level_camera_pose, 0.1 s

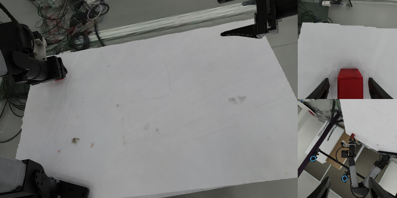R 118 326 339, -87 44 21, 6 51 -86, 64. L -374 536 378, -9 88 47, 98 0 20, 63. Camera 562, -11 89 44, 99 12 0
R529581335413544521506551414064 L406634344491588547598500520063

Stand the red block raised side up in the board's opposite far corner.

L407627342491587548598499520064
